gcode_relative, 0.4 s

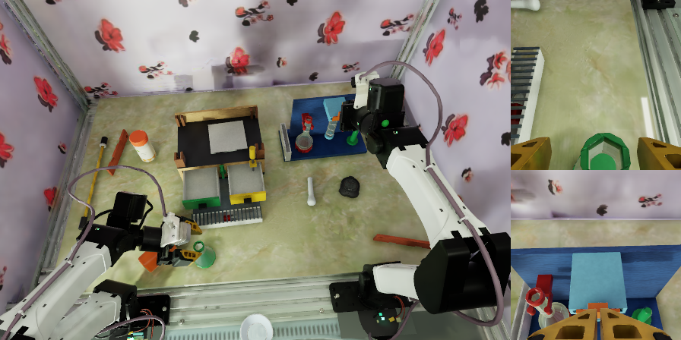R 410 -285 258, 86 3 -50, 4 -100 1, 0. L 131 121 106, 0 -87 -49, -100 -1 1, 50. Camera -117 -19 841, 52 -2 -85, -7 -100 -2

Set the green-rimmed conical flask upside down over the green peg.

T2 G91 G1 X-7.0 Y-2.9 Z-4.6 A0.6 B0.2 C-1.6 S50.6
